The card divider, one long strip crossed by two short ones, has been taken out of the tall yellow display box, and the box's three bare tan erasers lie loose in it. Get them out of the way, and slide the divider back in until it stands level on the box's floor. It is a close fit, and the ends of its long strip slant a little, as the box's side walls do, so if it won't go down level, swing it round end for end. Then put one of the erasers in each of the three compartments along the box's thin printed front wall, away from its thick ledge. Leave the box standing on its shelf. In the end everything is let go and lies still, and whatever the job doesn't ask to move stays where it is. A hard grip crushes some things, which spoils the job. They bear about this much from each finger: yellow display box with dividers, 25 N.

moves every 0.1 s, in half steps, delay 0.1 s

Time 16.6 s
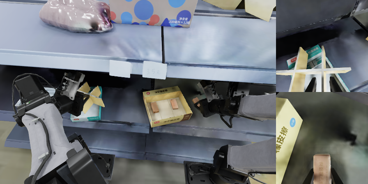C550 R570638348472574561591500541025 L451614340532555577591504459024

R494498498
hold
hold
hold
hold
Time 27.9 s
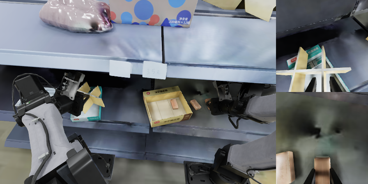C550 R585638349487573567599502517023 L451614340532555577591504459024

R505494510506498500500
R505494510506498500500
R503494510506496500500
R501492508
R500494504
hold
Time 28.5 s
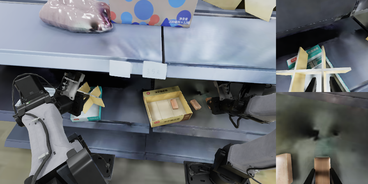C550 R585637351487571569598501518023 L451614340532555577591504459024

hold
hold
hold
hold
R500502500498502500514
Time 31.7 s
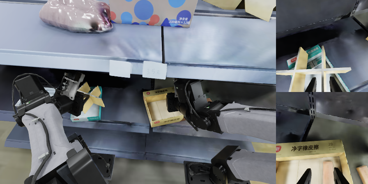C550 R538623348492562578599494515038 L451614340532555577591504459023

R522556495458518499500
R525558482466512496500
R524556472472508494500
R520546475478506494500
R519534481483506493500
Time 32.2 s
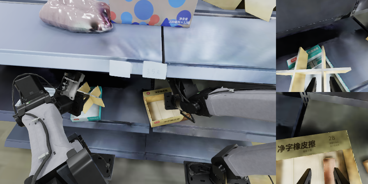C550 R539631348498576565600495509038 L451614340532555577591504459023

R515518491492506495500
R514506499498506494500
R514502505502508496500
R515498511504508496500
R515494517508510495500
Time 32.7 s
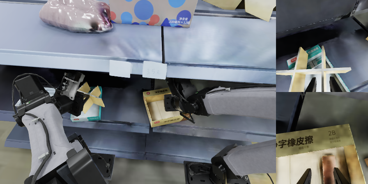C550 R540633347499578562600495508038 L451614340532555577591504459023

R515494515508510495500
R515492513508508495500
R515492511506508496500
R515494509506508494500
R515494509504508494500
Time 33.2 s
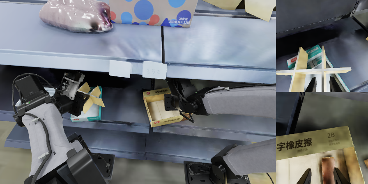C550 R540633348500578563600495507038 L451614340532555577591504459023

R515496507504508494500
R512498505504506496500
R510500501502506498500
R506500502
R504502500
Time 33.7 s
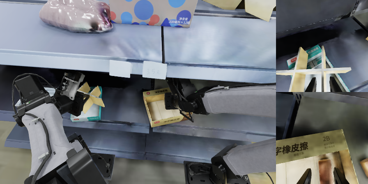C550 R541632349503576564600492504038 L451614340532555577591504459023

hold
hold
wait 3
R504520494494500496500
R507538491487500493500
R509540489485500493500
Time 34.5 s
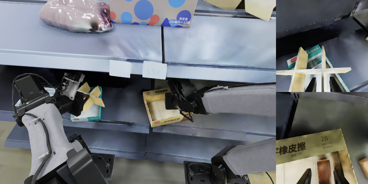C550 R542634349505577563600491503038 L451614340532555577591504459023

R507530491490500495500
R502508498
R498498500500498500500
R498496500500498500495
R498496500500498500495
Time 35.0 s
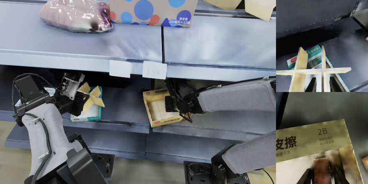C550 R543638348508580559599489503038 L451614340532555577591504459023

R498496500500498500492
R498496500500498500492
R498496500500498500492
R498496500500498500492
R498498500500498500492
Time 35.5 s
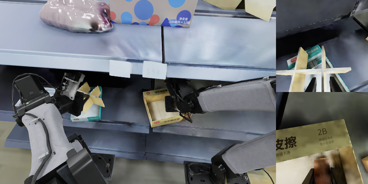C550 R543638348508580560599489503026 L451614340532555577591504459023

R498498500500498500492
R498498500500498500495
R498498498500500500495
R498498500500500500506
hold
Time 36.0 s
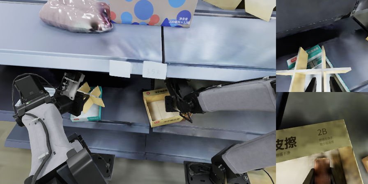C550 R543638348508580560599489503025 L451614340532555577591504459023

hold
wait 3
L500512502491500493500
L498524504483500487500
R501486488506498504500 L498528504481500483500
R500472476513496507500 L496524504483500485500
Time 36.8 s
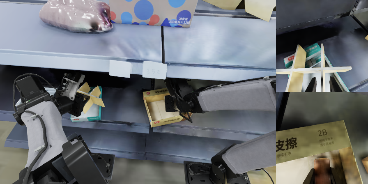C550 R543637349507580560599489503025 L451616340534558574591498459023

R506446476524498506500 L494510506489500493500
R512436475532500504500 L495502508494500494500
R506436478538500501500 L496498506
R501440478542498501500 L498496504
R509464461536490498500 L498494504
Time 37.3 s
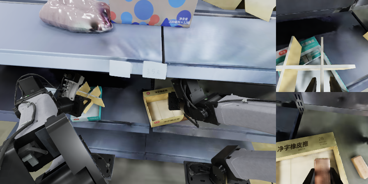C550 R542624346501567574600495503025 L451620340539562569591488460023

R523480452534486498500 L496494504
R533492456524480494500 L496494504
R534496464514474493500 L498494504
R545496483507476491500 L498494504
R559508490503480490500 L498496502
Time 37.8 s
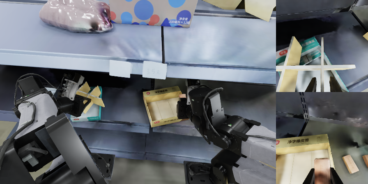C550 R548616339494550586599495510025 L451620340538561569591488460023

R559530490495482488500 L498498502502500502495
R551546489487480487500 L500500500500500502495
R543558487479476489500 L500500500500500500492
R541566485475476492500 L500500500500500500492
R541552487480474493500 L500500500500500500492
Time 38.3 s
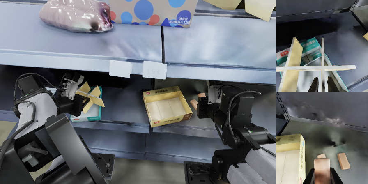C550 R568616339501551586599490505025 L451620340538561569591489460015

R542536491482472493500 L500500500500500500494
R543528491482470495500 L500500500500500500495
R544518495484470495500 L500500500500500500495
R528506502492470497500 L500500500500500500495
R530508502494470498500
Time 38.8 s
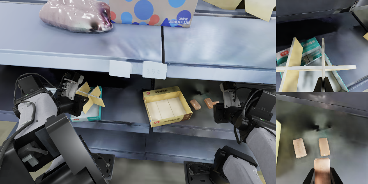C550 R584625336503566575599488506025 L451620340538561569591489460005

R538510501492474501500
R548508503492480503500 L500500500500500500506
R542520505490480507500 L500492502504500504500
R530530504491480511500 L498486502509500507500
R522530505493480513500 L498482502511500509500
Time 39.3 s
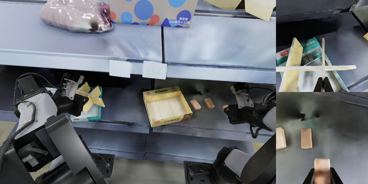C550 R597629334499575566599491512025 L451619340538561569591490460005

R506518506499482510500 L498484502508500505500
R490518505499484514500 L500486502508500505500
R478520503499488518500 L500486502508500505500
R476526504497490522500 L500484502509500507500
R478524501497492522500 L500486502508500505500
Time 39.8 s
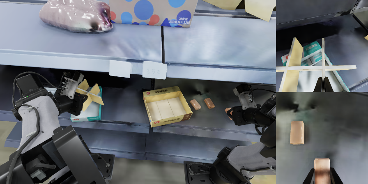C550 R601634334493579561599496517025 L450616341535559573591496459005

R484516503499494514500 L500494500
R492510505501494510500 L500498500502500500500
R496510506502496506500 L500502500
R500512506500496504500 L500504500498500498500
R500512504 L500504500
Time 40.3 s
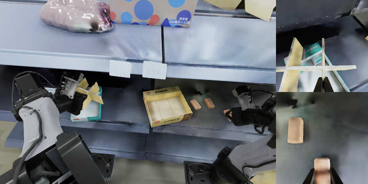C550 R601637334489581558599501517025 L450615341534558574591498459005

R500508506
R500504506
R500502506
R498502506
R498504506
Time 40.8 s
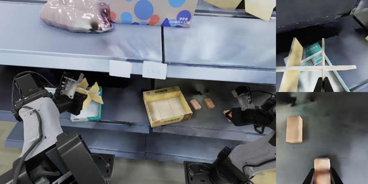C550 R601638334489581557598501517025 L450615341534558574591498459005

R496504504
R496500504
R494498504
R494498502
R494500502
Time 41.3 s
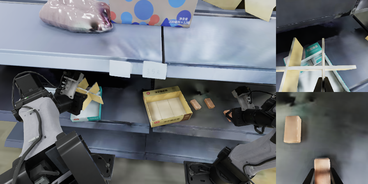C550 R602638335488581558598501518025 L450616341534558574591498459005

R494500500
R496502498
hold
hold
R498502498
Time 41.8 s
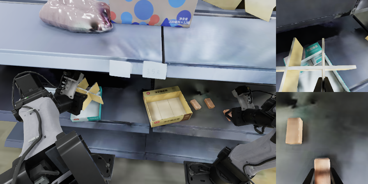C550 R601638335487580559598501519025 L450616341534558574591498459005

R498502498
R498502498
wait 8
R498502498500502500514 L508496495508490499507
R498502498500502500510 L514494493514480501500
R498502498500502500505 L518482497522472503500
L516474505528468500500
R498482496505502492500 L519470519528470496500
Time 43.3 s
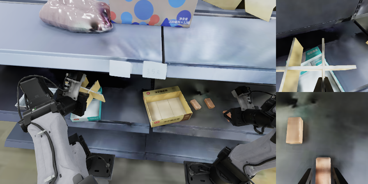C550 R601638335487580559598502519035 L453612340528551581593505464005

R496464494513502483500 L524470528530474492500
R500444506525498478500 L524478534525476488500
R509432519534496476500 L519480539523472488500
R516440527541492479500 L513486541519470489500
R516446527547488483500 L513486543521470489500
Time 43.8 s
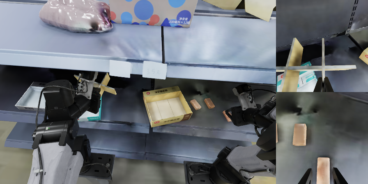C550 R601632335494574567598491519035 L466608343529538588594507466005

R515460519549484487500 L513482541521468489500
R511466513553480486500 L515482539521468487500
R504482502552480493500 L520478533523468486500
R498496494550480497500 L520474529525466484500
R489500491542482501500 L526466522525464482500
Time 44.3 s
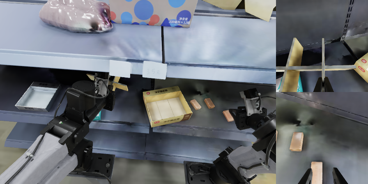C550 R603630335493555583597486518035 L477608347528532590595504469005

R483500493536484502500 L527456518525464478500
R490494501528488500500 L533446514526462476500
R496494504520490499500 L537434514528462472500
R502490506514492495500 L519430515526464472500
R506498502504496498500 L523432512524466472500
